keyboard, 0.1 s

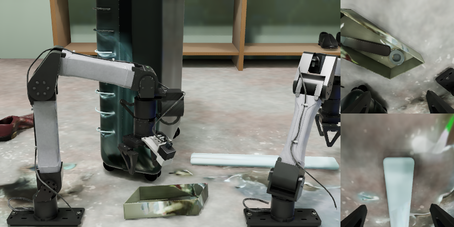R 532 557 1359, -1 100 -1, -9 -1 -100, 92. L -71 521 1066, -3 100 -1, -77 -3 -64, 79. Camera 663, 0 33 94, 100 0 0

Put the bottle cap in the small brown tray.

-
